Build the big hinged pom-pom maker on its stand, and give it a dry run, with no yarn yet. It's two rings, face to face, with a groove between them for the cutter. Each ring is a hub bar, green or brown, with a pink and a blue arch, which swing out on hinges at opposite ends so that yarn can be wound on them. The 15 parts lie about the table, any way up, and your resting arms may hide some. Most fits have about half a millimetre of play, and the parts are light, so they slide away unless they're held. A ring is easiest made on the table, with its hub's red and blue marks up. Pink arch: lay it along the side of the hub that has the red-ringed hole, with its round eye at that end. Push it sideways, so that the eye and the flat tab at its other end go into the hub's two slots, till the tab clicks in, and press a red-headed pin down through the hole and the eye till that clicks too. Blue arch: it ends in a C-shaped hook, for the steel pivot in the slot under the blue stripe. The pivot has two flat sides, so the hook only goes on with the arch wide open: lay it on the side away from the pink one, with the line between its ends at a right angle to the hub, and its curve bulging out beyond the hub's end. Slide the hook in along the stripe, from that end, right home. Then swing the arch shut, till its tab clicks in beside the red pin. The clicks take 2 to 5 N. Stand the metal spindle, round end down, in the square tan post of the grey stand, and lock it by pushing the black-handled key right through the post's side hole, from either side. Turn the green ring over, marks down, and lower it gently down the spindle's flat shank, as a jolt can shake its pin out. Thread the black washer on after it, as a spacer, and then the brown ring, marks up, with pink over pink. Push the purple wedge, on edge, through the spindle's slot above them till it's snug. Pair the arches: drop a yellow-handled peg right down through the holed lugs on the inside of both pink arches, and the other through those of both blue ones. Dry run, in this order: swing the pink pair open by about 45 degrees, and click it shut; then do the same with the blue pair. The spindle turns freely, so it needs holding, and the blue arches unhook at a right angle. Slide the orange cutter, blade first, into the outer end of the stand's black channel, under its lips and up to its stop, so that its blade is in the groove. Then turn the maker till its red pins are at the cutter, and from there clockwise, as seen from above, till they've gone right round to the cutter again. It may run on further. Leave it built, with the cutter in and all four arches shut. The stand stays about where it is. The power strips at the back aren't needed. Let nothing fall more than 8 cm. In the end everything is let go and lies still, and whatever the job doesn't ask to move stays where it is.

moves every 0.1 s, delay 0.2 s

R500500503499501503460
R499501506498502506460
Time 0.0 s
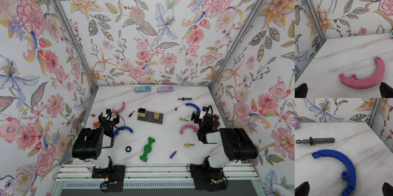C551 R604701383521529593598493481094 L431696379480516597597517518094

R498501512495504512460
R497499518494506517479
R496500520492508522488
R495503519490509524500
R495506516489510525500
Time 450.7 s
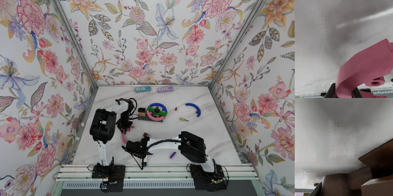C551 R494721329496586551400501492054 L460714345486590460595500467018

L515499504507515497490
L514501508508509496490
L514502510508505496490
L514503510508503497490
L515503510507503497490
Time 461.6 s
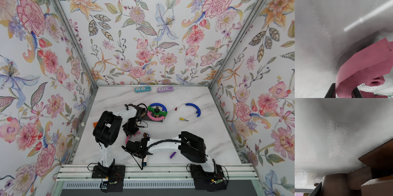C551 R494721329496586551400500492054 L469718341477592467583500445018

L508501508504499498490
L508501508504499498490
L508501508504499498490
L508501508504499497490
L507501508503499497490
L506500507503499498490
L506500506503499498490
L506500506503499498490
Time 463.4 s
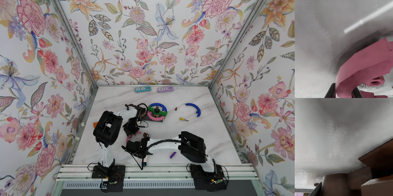C551 R494721329496586551400500492054 L470719342478592469583501445018

L502499502
L501499501
L501499501
L501499501
L501499501
L501499501
L501499501
L501499501
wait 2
L502501500501501500490
L504502499501502499490
L505504498500503499490
L505506496500504500490
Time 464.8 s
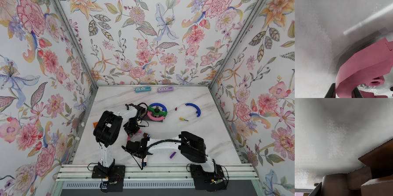C551 R494721329496586551400500492054 L471719343480593469584501446018

L505507495499504500490
L504508494499504500490
L503509493499504501490
L500508493498503501490
L498507493497502501490
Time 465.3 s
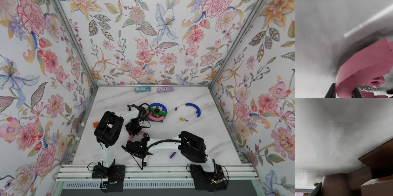C551 R494721329496586551400500492054 L474719343480594473582500442018

L496507493497501502490
L495506493497501502490
L495505494498501502490
L495505494
L495505494
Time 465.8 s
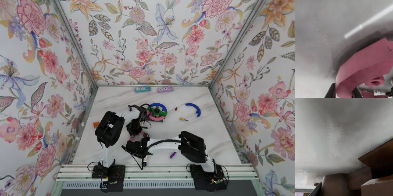C551 R494721329496586551400500492054 L475720343480594473581500441018

L495505493497501502490
L495505493497501502490
L495505493497501502490
L495505493497501502490
L495505493497501502490
L495504494
L496502496
L498501498
L498500498
L498500499
L498500499
L498500499
L498500499
L498500499
L498500499
L498500499
L498500499
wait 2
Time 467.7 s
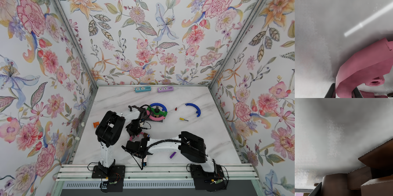C551 R494721329496586551400500492054 L474721342479593471581500441018

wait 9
L500500498
L500500498
L500500498
L500500498
hold
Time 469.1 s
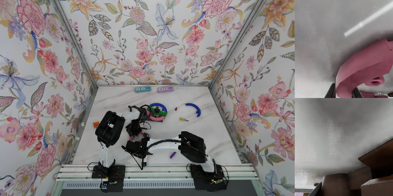C551 R494721329496586551400500492054 L474721341479593471581500441018

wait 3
L501500499
L502500499
L502500498
L502500498
L503500498
L503501498
L504501498
L505501497
L506501497
L507501496
L509501496
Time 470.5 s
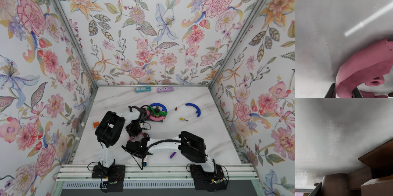C551 R494721329496586551400500492054 L474721341478593471581501441018

L510501496
L510501496
L510501496
L510501497
L509501497
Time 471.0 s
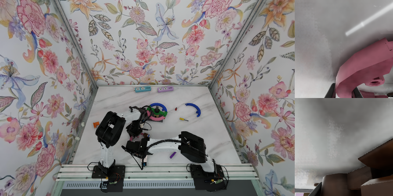C551 R494721329496586551400501492054 L475721340477593472581502441018

L509501497
L509501498
L508502498
L508502498499499497490
L508502498499499497490
L508501498499499497490
L508501498
L508502498499499497490
L508501498499499497490
L508502498499499497490
L508501498499499497490
L508501498
L508502498
L508501498499499497490
L508501498499499497490
L508502498
L508501498
L508501498
L508501498499499497490
L508501499
L508501498
L508501499
L508501499
L508501499
L508501499
L508501499
L508501499
L508501499
L504501502
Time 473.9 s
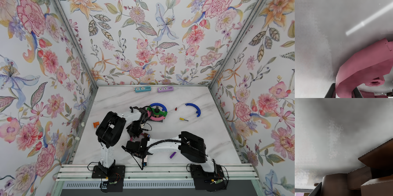C551 R494721329496586551400501492054 L476721339477593471580502440018

R502500500 L500501504
R502500500 L500501504
L500501504
L502500504
L504500503
L506500502
L509499501501501500490
L511499500500500498490
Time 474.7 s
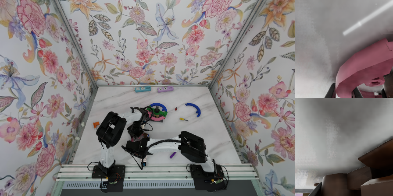C551 R493721329496586551400500492054 L477721338478593470581500441018

L512500499499500497490
R496499502501499502490 L512499499498499495490
R493499503502498503490 L512499499498499495490
R494499503502498503490 L512499499498500495490
R495499502502498503490 L512499499498500495490
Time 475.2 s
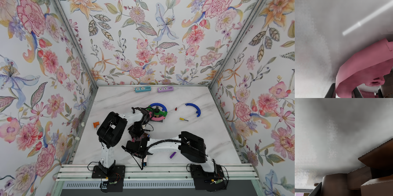C551 R494721329496586551400501492054 L478721338478593470581500442018

R495499502502498503490 L511499499498500495490
R496499502501498502490 L511499499498500495490
R496499502 L511499499498500495490
R497499502 L511499499498500495490
R496499501 L511499500498500495490
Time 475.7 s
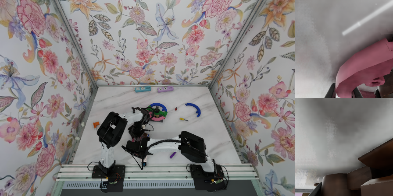C551 R493721329495586551400500491054 L479721338478593470582500442018

R496499501 L511499500498500495490
R496499502 L511499500499500495490
R498499501501500501490 L508500501500500496490
R499500500 L505499502501501498490
R501500500500501500490 L502499504501501499490
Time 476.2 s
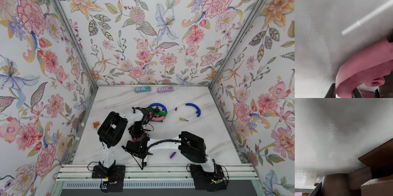C551 R494721329495586551400500490054 L479721337478592469581500442018

R502500500 L500499505502502501490
R502500500 L500499505
L500499505
L500499505
L499499505
L499499505
L499499505
L499500504
L499500505
L499500505
L499499504
L499500504
L498500504
L498500505
L498499505
R500500500500500499538 L499500503501500500490
R500500500500500499538 L500500500
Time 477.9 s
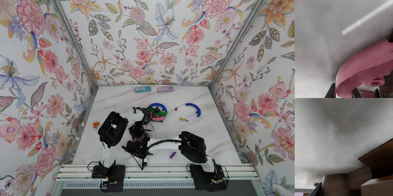C551 R494721329496586551400500491054 L479721337478592469581500441018

R500500500500500499532 L500500501500500500539
L499500501500500501539
L497500502501500501530
L494498505503500502500
L493497506503500502500
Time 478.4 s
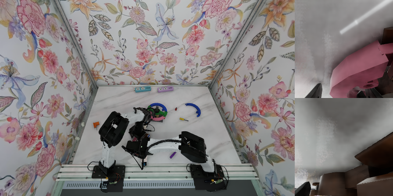C551 R494721329495585552400500491091 L481722336479592466581497441055

L493497506503500502500
L493497506503500502500
L493497506503500502500
L493497506503500502500
L494497506503500502500
R500502499 L494497505503501502500
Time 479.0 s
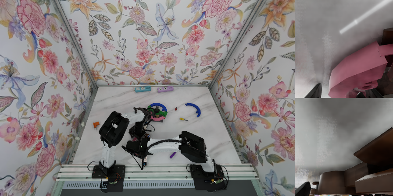C551 R494720329496586552400500491091 L481722336479592466581497441056

R500502499 L495497505503501502500
R500502499 L495497504503501502500
R500503499 L495497504503501502500
R500503499 L495497504503501502500
R500503499 L495497504503501502500
R500503499 L495497504503501502500
R500503499 L496497504
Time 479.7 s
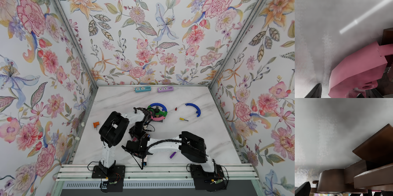C551 R494720329496586552400500491091 L481722336479592466581497441056

R500503499 L497497503
R500503499 L498497502
R500503499 L499497502
R500503499 L499497501
R500503499 L500498501
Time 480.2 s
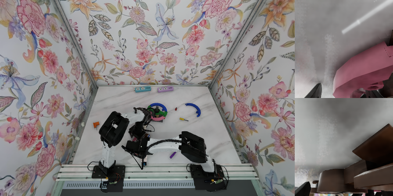C551 R494720329496586552400500491091 L480722337477592468580499441056

R500503499 L500498501
R500503499
R500503499
R500502500
hold
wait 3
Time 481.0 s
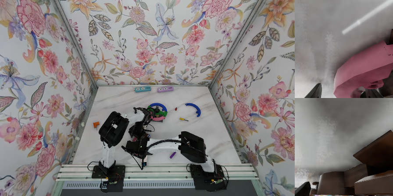C551 R494721329496586552400501491091 L480722337477592468580500440056

hold
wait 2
L501491502
L502474504
L503465504
L500471501
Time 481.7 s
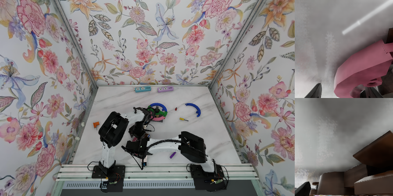C551 R494721329496586551400501491091 L481721338478592469580500440056

L496485495497499502500
L493497492495499503500
L494500494496499503500
L496501495497499502500
L497502496497500502500
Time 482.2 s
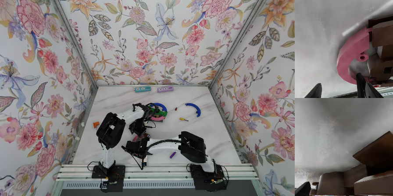C551 R494721329496586551400501491091 L482712340479593471580500441056

L497502496
L497502496
L498502496
L498502497
L498502497
L498502497
L498502497
L498502497
L498502497
L499502498
L499503499
L500503499
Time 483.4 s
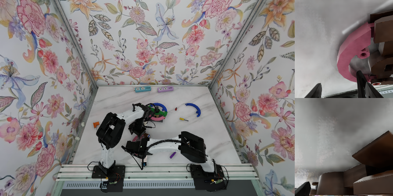C551 R494721329496586551400501491091 L481712339478593470581500441056

L500503499
L500503499
L500503499
L500503499
L500503499
L500503499
L500503500
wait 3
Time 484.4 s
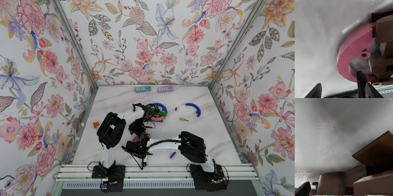C551 R494721329496586551400501491091 L481713338477592469581500441056

hold
R501493498
R501486496
R502471494500501501500
R502458491
R503448488498503507500
R503443487497505512500
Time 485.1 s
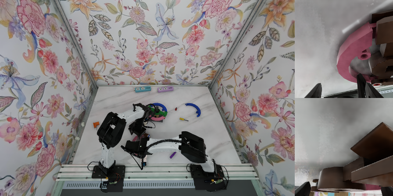C551 R493718329497586551400501491091 L481713339477592469580500441056

R506446484495509518500
R506452482493511521500
R506458479491512523500
R509464478490512523500
R510469485489513522500
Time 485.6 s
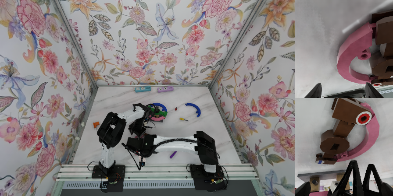C551 R493700325485586549402483500091 L481713339477592469580500441056

R511471491489515522500
R512475502489518522500
R515478510489520521500
R517480517489521520500
R517480518490521520500
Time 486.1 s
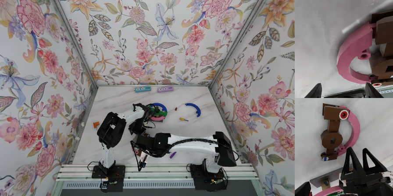C551 R497689321471586542410461519091 L481713339477592469580500441056

R517481517490521521500
R518482517490521521500
R519490523490522518500
R520497528491523515500
R521506531491523512500
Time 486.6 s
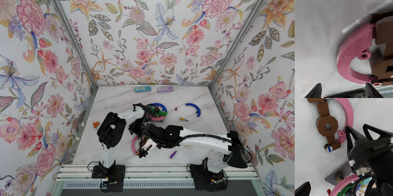C551 R505684329466584542426449544091 L481713339477592469580500441056

R522510531492522510500
R516507522494516509500
R516506522495516509500
R518507523495517509500
R517506520496515508500
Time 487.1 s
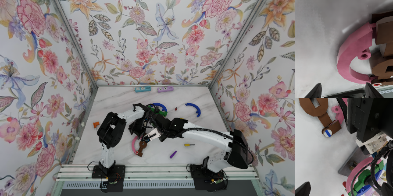C551 R515687342471586543449449569091 L481713339477592469580500441056

R520507522496517508500
R521509522495518508500
R518508519496515508500
R522510520496517507500
R524513519495518508500
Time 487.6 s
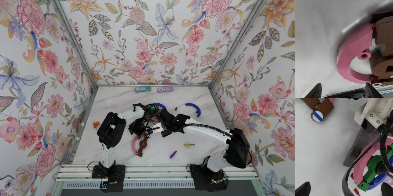C551 R523691350476587543465451580091 L481713339477592469580500441056

R520511516496515507500
R522511520496518509500
R521510522496520510500
R521510527497522513500
R521510531498524514500
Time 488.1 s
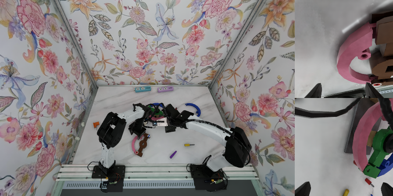C551 R535695359482588543489455588091 L481713339477592469580500441056

R518509531499524516500
R517507532500524517500
R519506532501524517500
R520505532502524517500
R522505531502523517500
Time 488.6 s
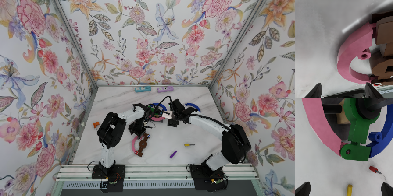C551 R544698370484587546520458588091 L481713339477592469580500441056

R523505531502523518500
R524505530503523518500
R523504530503523518500
R517504528504522520500
R512503527504521521500
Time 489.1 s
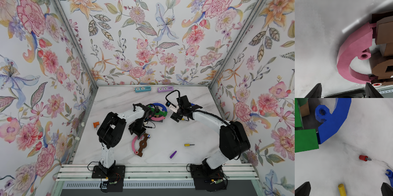C551 R557700383485584552556464575091 L481713339477592469580500441056

R506503525505520523500
R503502525505520524500
R502501524505520525500
R502500525505519524500
R501498519505514519500
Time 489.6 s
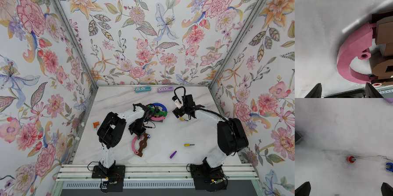C551 R563703392482579558580478555091 L481713339477592469580500441056

R500500516505511516500
R499502513505509514500
R500504513504508513500
R501504512504507511500
R500503510504505508460
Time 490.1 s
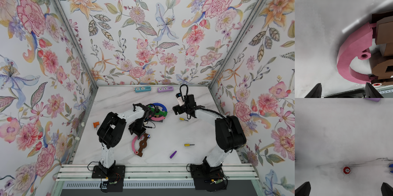C551 R564704398478574563591492540091 L481713339477592469580500441056

R499503509504503507460
R498505508504502505460
R499506507503502505475
R499503505503501504485
R500500504503501503500
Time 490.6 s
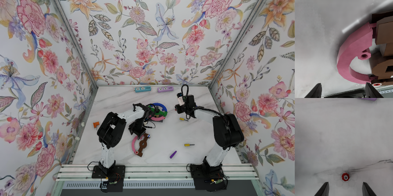C551 R564707401477572565593498536037 L481713339477592469580500441056

R500498503503501503500
R500498502503501502500
R500499502503501502500
R500499502503500502500
R500499502503500502500
R500499502503500502500
R500499502503500502500
R500499502503500502500
R500499501503500502500
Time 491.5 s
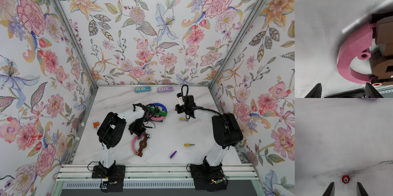C551 R564708401476572566594499535028 L481713339477592469580500441056

R500506503502501502493
R500511504502503502493
R500510505502503502500
R500511505502502502500
R499508506502502501500
R499507506503502501500
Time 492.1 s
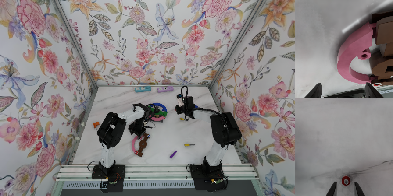C551 R564711402476572566594500534021 L481713339477592469580500441056

R499507506502502501500
R499506506503501501500
R499505505
R499504505
R499504504
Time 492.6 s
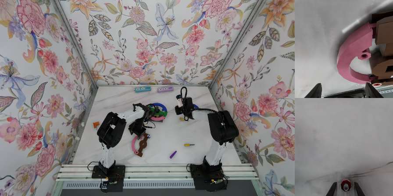C551 R564715403476572566594501533021 L481713339477592469580500441056

R499503503
R499502502
hold
hold
hold
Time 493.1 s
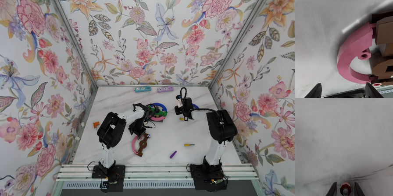C551 R564716404476571566594501533021 L481713339477592469580500441056

hold
hold
hold
R501500500500501500478
R501500500500501499478
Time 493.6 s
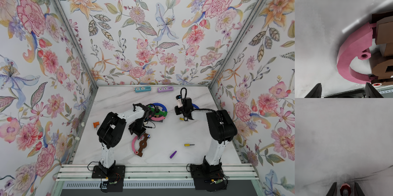C551 R563716404476570567594501533021 L481713339477592469580500441056

R501501499499501499494
R501500499
hold
hold
hold
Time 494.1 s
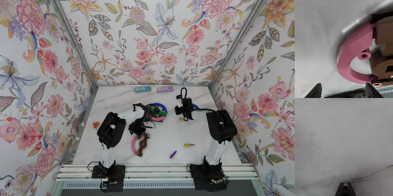C551 R564716404477570568595501532005 L481713339477592469580500441056

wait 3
R500493499 L502497500501499497480
R500487499 L505494501503499493480
R500475497498501501496 L511488502505499487489
R501463495498501503496 L518482502507499480500
R501461491496504508496 L525479501508498476500
R501464490494506513496 L530479501509498474500
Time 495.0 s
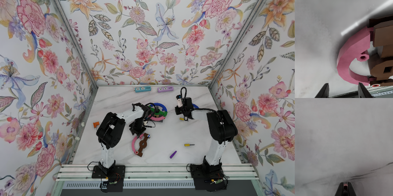C551 R564716404477572566595501532005 L482712340480593470581498441037

R502475484490508517496 L536483502508499473500
R503485480487510519496 L540484503508499472500
R503487477486511521496 L545485504509499471500
R501486477486511522495 L549485505509499471500
R500485476486510523495 L553484506510498470500
